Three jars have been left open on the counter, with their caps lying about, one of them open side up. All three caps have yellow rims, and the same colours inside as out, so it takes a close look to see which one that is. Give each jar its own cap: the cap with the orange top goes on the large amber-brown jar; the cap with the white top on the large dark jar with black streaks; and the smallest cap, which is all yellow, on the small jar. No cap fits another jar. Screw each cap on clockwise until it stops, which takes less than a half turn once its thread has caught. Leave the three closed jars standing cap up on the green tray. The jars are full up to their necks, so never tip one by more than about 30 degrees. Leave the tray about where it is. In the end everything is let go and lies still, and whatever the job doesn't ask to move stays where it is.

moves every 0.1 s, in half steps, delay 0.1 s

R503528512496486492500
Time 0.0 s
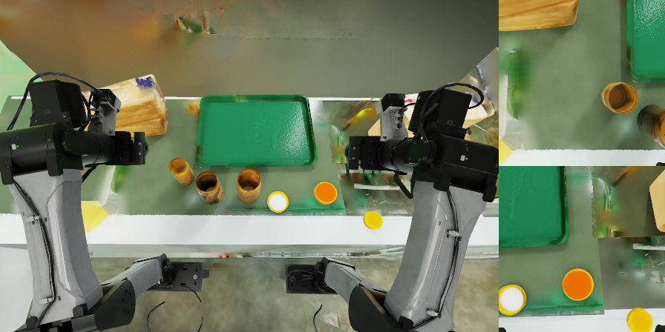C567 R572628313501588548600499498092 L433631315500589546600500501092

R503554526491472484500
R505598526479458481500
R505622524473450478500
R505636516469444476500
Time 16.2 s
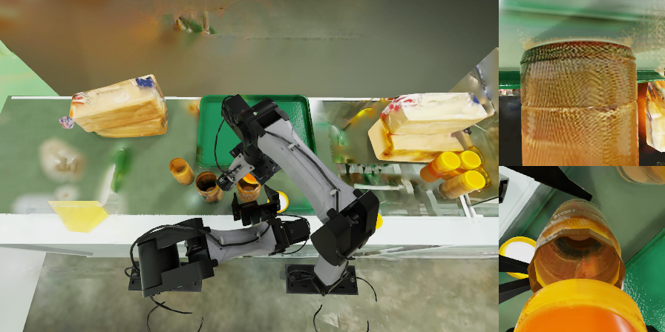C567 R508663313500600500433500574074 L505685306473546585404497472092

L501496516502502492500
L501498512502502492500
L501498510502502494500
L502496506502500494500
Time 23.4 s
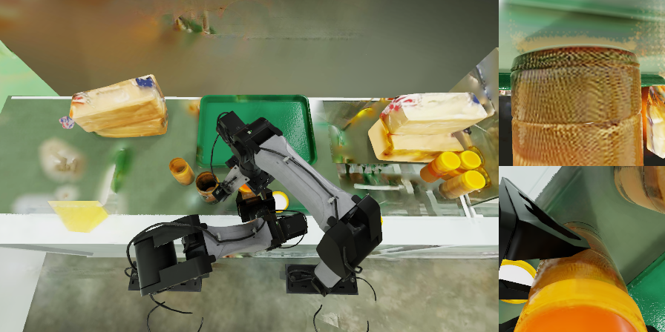C567 R504670310497600503432496573074 L505685309474546585404499471061

R496512504
R496512504
R500518502494524496490
R502522500490546493490
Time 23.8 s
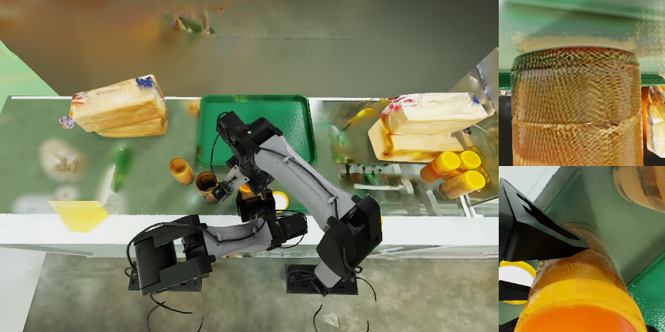C567 R504671310497600503433496575074 L505685309474546585404499471061

R502522500490570495490
R502518500492586494490
R502516500494596496490
R500516500494602496490
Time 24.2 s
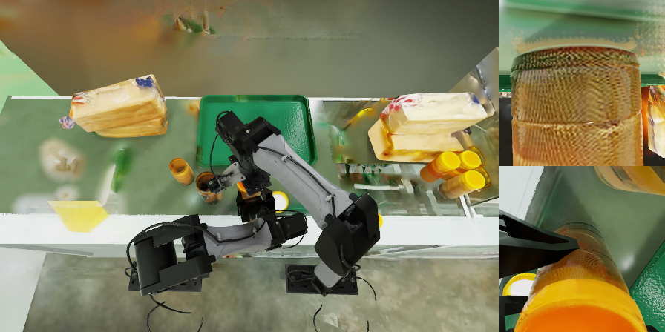C567 R504671310499600502458498591074 L505686309474547584404497472061

R500516500494608496490
R498516502496614498490 L500498504504498496490
R498516502496612498490 L500498504504498496490
R498514502496612498490 L500498504
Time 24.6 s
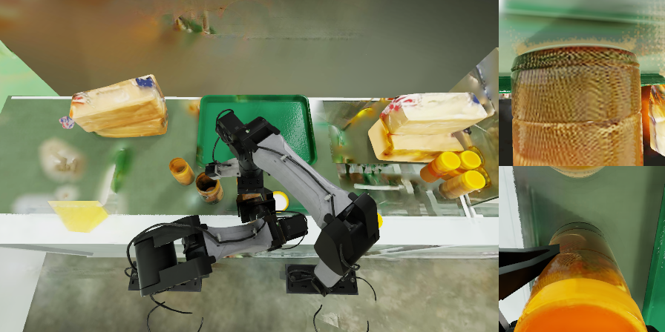C567 R505671309500600501497499600074 L505686308474547584404496473061

R498516502496612498490 L500498504
R498516500496612498490 L500498504
R498516500496612498490 L500498504
R498516500496610498490
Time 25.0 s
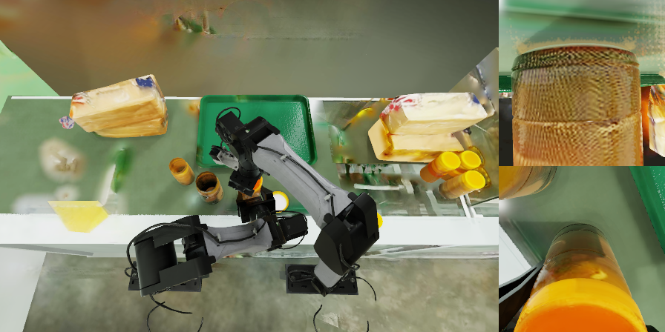C567 R505671309500600501551499586074 L505686308474547584404497472061

R498514500496614498490 L500498504
R498514500496620498490
R500500500500500500490
R500500500500500500490 L496500502
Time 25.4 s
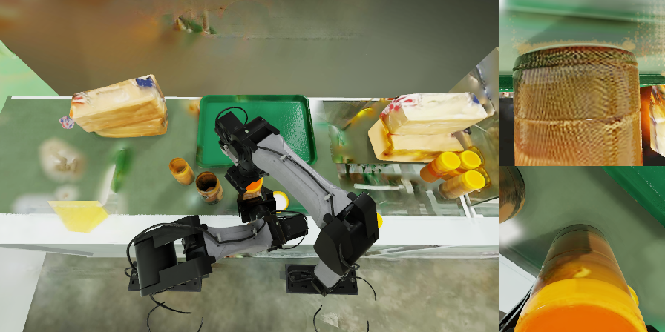C567 R505671310501600502576498565074 L506685308475547585404498473061

L496500502
L496500502
R500504498496512500490 L496500502
R500508498492524502490 L496500502
R500506498494540502490 L496500502
R500506498494554502490 L496500502
R500506498494568502490 L496500502
R500500500500500500490 L496500502
L496500502
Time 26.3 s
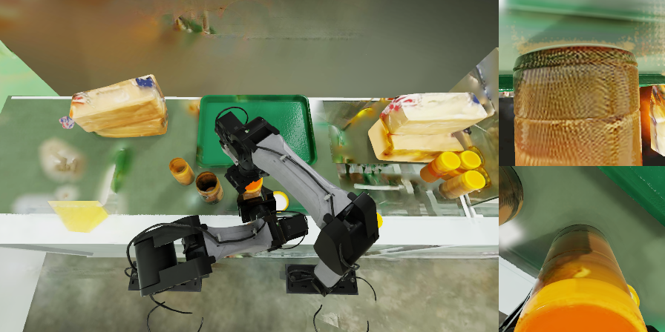C567 R505671310501600502577498564074 L506685308475547585404498473060

L496500502
L496500502
R500498498500482500490 L496500500
R500496498500464500490
R502490498498446500490
R502484498498430500490
R504480496498430498490
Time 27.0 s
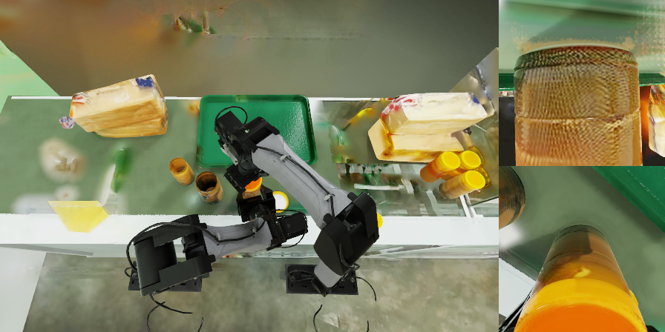C567 R504671310500600503575498566074 L505685309474547585404498472060

R508478492496438498490 L504504494
R509482489496452496490 L506508492
R511486487494460496490 L507510490494504500490
R511488487494468496490 L507512488492504500490
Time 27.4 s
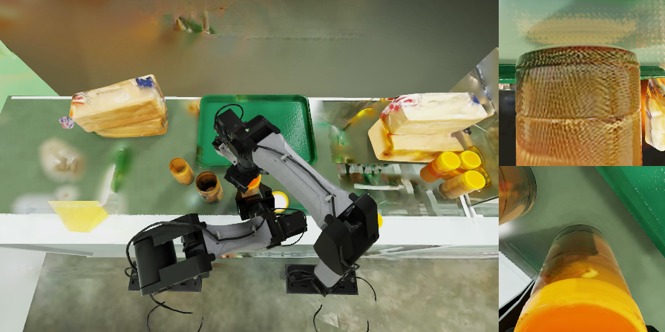C567 R503670312499600505562497578074 L504684310473543586405499470060

R511488487494472496490 L507512488492504500490
R511488485494474496490 L507512488492504498490
R511488485494474496490 L507512488492504498490
R511488485494476496490 L507512488492504498490
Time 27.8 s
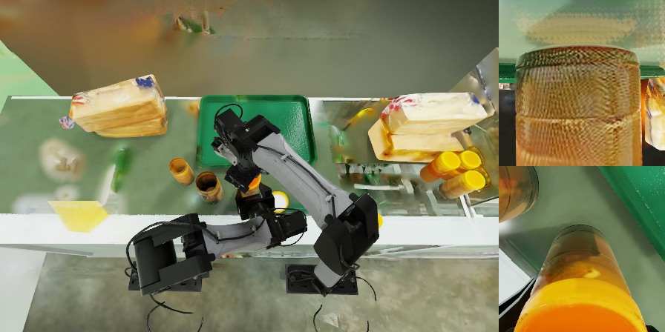C567 R503670312499600505560497580074 L504684310473543586405499470060

R511488487494478496490 L507514488492504498490
R511488487494478496490 L507514488492504498490
R511488487494478496490 L507512488492504498490
R511488485494480496490 L507512488492504500490
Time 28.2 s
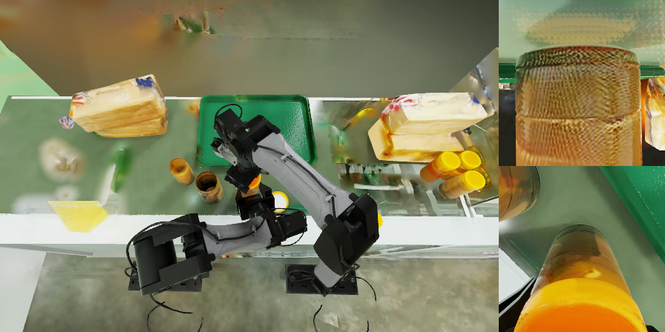C567 R503670312499600505559497581074 L504684310473543586405499470060

R511488487494480496490 L507512488492504500490
R511488485494482496490 L507512488492504500490
R511488485494482496490 L507512488492504500490
R511488485494482496490 L507512488492504500490
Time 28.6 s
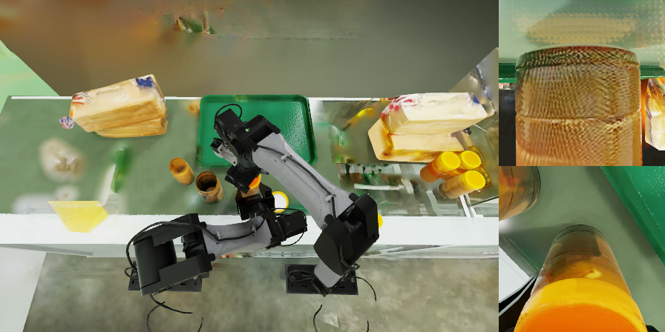C567 R503670312499600505558497582074 L504684310473543586405499470060

R511488487494482496490 L507512488492504500490
R511488487494482496490 L507512488492504500490
R511488485494484496490 L505512490492504500490
R511488487494484496490 L505512490492504500490
R511488487494484496490 L503512490492504500490
R509488487494484496490 L504512492492502500490
R509488487494484496490 L504512492492502500490
R509488487494484496490 L504512492492502500490
R509488487494484496490 L504512492492502500490
R509488489494484496490 L504512492492502500490
R506504494490504497490 L502512492492502500490
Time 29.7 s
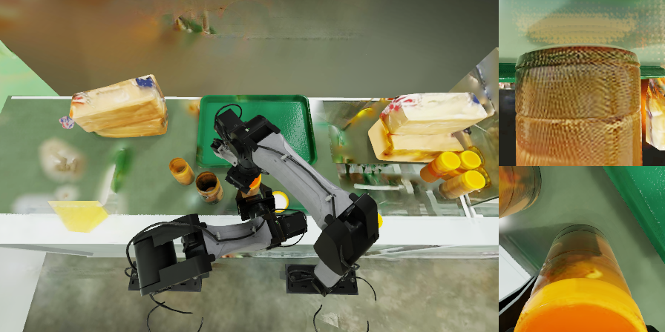C567 R504670311499600504557497582074 L504684310473543586404499471060

R500522498486526497490 L502514492492502500490
R500522498488540497490 L502514494492502500490
R500518498490554499490 L500510496494502502490
R498510500494566502490
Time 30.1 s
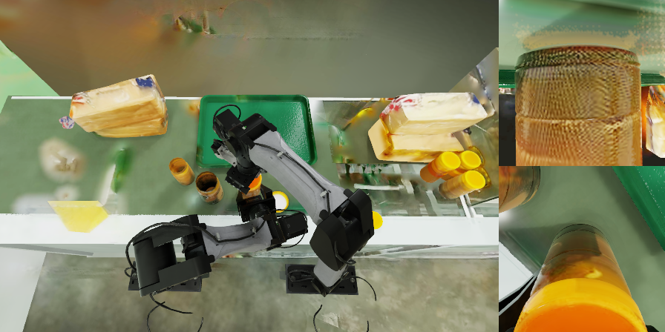C567 R504671311502600501559498581074 L505685309474547585404501471060

R500500500500500500490 L496500502500502506490
R500500500500500500490 L496500502500502506490
L496500502500502506490
L496500502500502506490
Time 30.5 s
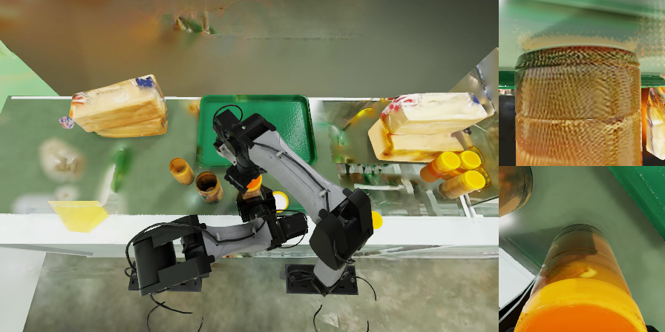C567 R504671311502600500565498576074 L505685309475547585404501471060

R500504500498514502490 L496500502500502506490
R500508500498532504490 L496500502500502506490
R500508500498546504490 L496500502
R500508500498560504490 L496500502
R498506500498570504490
R498506498498578504490
R500500500500500500490
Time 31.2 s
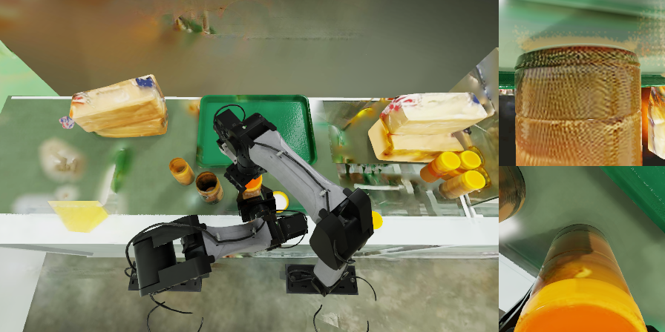C567 R505671311503600500573498568074 L505685309475547585404500472060

R500500500500500500490
L496500500
L496500500
R500504500500518502490 L496500500
R498506500500534506490 L496500500
R498506500500548506490 L496500500
R498506500500562506490 L496500500
R498506500500576506490 L496500500
R500500500500500500490 L496500500
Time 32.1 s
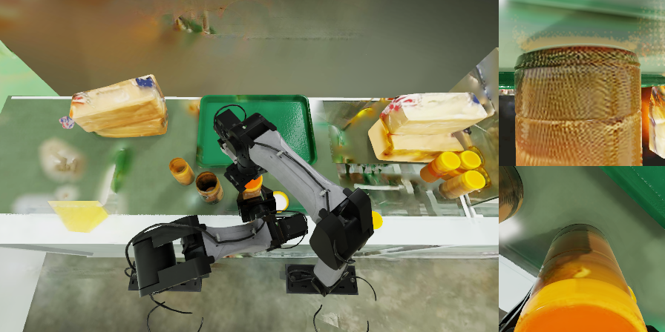C567 R505671311503600500575498566074 L506685309476547585404500472060

L496500502
L496500502
L496500502
R502500502500502500514 L496500502
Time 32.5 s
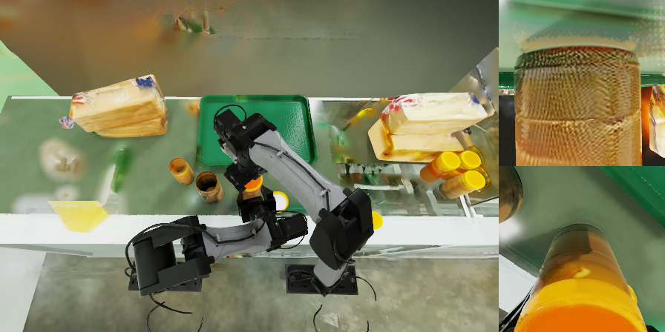C567 R505671311503600500575498566074 L506685309476546585404500473060

R504500502500500500509 L496500502
R504500502500500500508 L496500502
R500500506
R506482500500504500500
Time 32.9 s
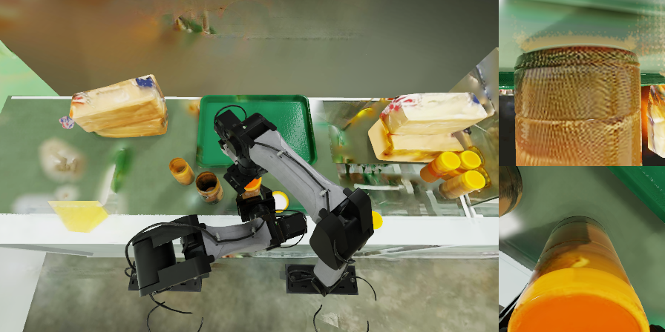C567 R506671310504600498574498567084 L505685309474546585404499472060

R512464491496504498500
R520428493502508508500
R526402497511510517500
R562410493511514521500
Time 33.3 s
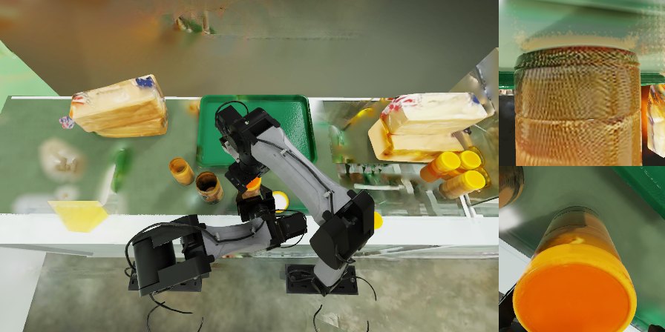C567 R508666309504600497575499566084 L505685309474546585404499472060

R589416485513518523500
R618438489515524521500
R630462495515528519500
R633480509519532517505 L502470506508500500490
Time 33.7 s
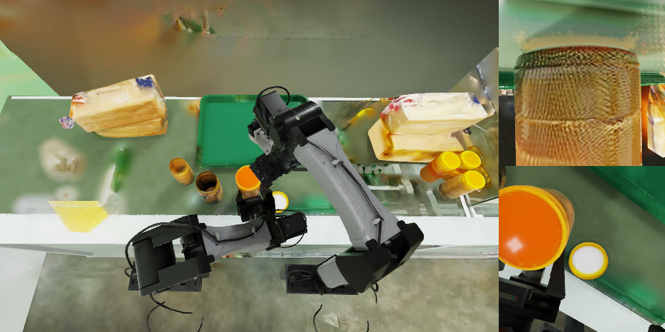C567 R524653309495600505582501556084 L505685309474546585404499472060

R633486521527534519505 L505440512516498497490
R633488521531534514506 L505420514516498497490
R633488521537534512500 L507404518514496493490
R637490518539536508500 L502388542510488491490
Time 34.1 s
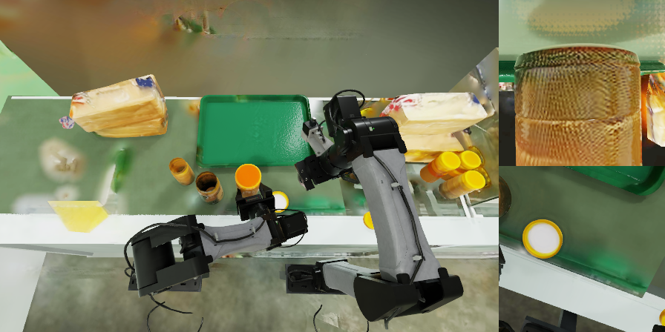C567 R550651307492599512594503535089 L504681310473543586404498471060

R643492514538536506500 L492382569508478494490
R637494510538536502500 L472392608506466496490
R631494509536534498500 L459408629504458500490
R589494513532522496500 L450444643500456506490
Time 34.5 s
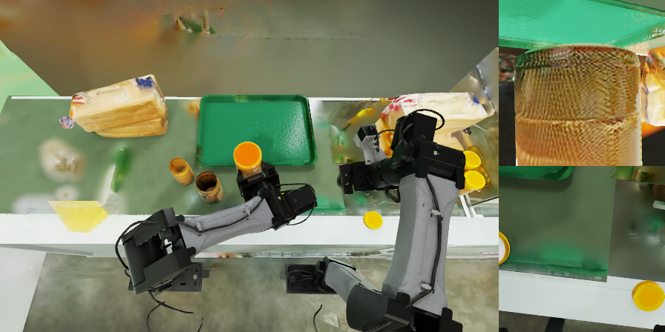C567 R575651303496597524600502509090 L504663322465541584409506459060

R559492521528514494500 L450480649494458508490
R525492525520506495500 L442502647492462508490
R511494521512506497500 L438506646494462504490
R509494522512504497500 L432512642496466500490
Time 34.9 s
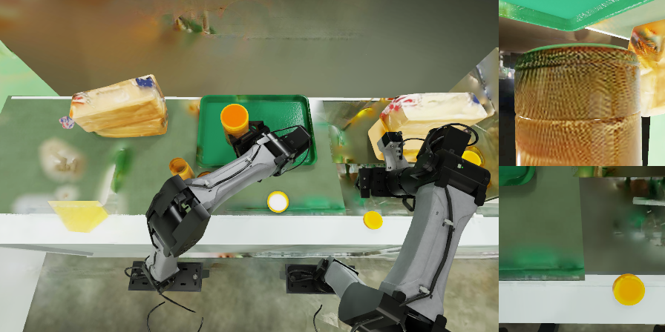C567 R584652301499596528600501500090 L494658348443539572422504437060

R509494522512504497500 L430518640498468500490
R509494522512504497500 L431542624496472500490
R509494522512504497500 L434560612496476500490
R509494522512504497500 L456580577492484500490
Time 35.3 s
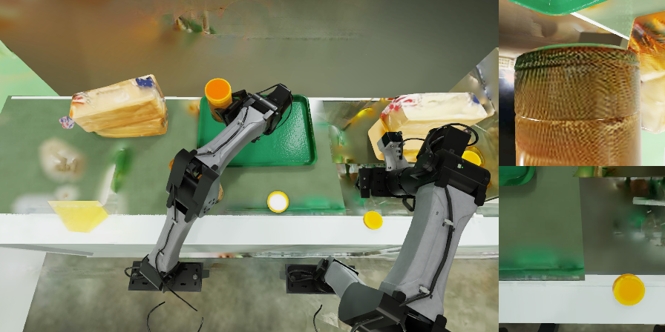C567 R584652301499596528600501500090 L481661371430539560436505423060

R509494522512504497500 L477588547490492499490
R507494520510504499500 L497584522490498495490
R505496514508504500500 L513578509491502490490
R503498510506504502500 L516574507493502488490
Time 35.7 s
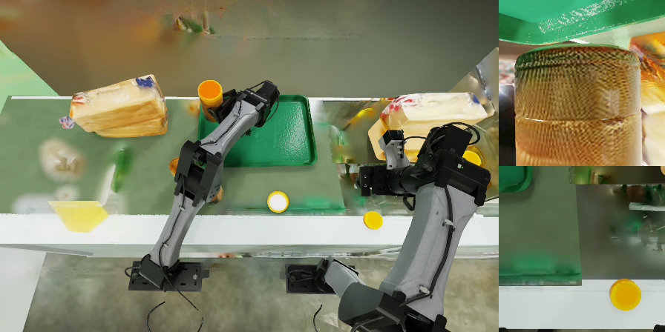C567 R585651302500595530600500500090 L474674378425540552442498419060

R501498510506504502500 L516582505493502488490
R500498508506504502500 L516576507495502488490
R500498508506504502500 L516566507497502488490
R500498508504504502500 L516550507499502488490
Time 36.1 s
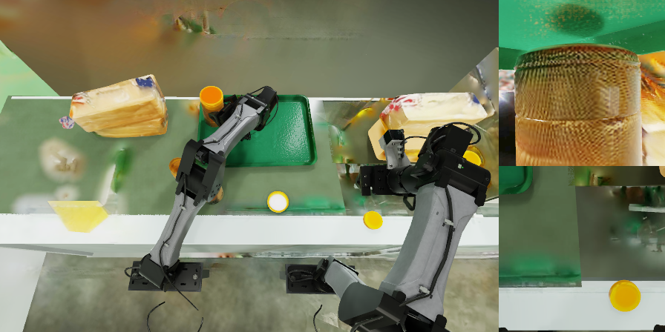C567 R585651303500595531600500500090 L475680377425542551442495419060

R500498508504504502500 L515536509501502488490
R500498506504504500500 L515530509501502488490
R500500506504504500500 L514528507501502488490
R500500506 L514526507501502490490
